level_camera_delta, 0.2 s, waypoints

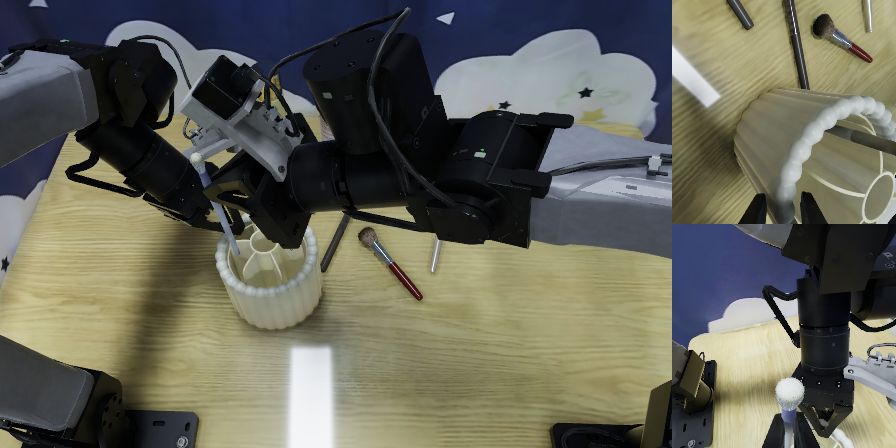R -111 351 262, -89 41 21, 25 5 97, 8. L -138 499 316, 53 84 -10, 69 -50 -52, 24. Camera 616, -1 85 53, 100 1 0

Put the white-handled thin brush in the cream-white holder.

R501483502508499508495 L500500500500500500496
